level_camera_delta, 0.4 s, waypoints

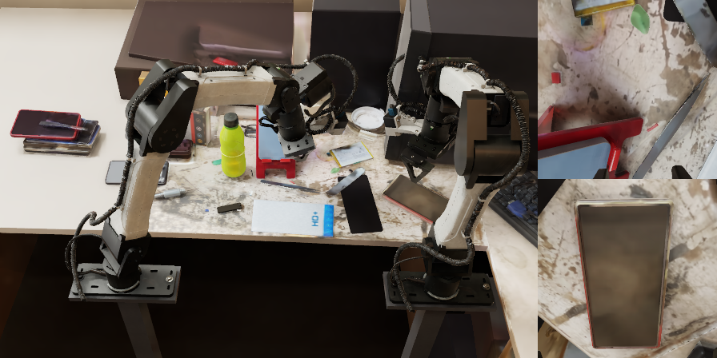R 335 906 898, 0 100 1, 64 -1 77, 93. L 67 913 950, 20 94 28, 23 23 -94, 35. Camera 1019, 0 73 69, 100 0 0

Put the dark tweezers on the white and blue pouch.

R500500500500500500501 L507513482481538520499
